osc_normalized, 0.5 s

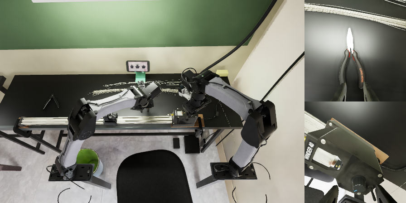R 264 -209 130, -2 0 -100, 56 -83 -1, 57. L 353 41 63, 44 0 -90, 13 -99 6, 28. Camera -141 -15 909, 51 1 -86, -1 -100 -2

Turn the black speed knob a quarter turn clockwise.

[-0.001, 0.002, -0.017, 0.001, 0.006, 0.161, -0.25, 0.000, -0.060, -0.029, 0.003, -0.003, 0.007, 0.38]
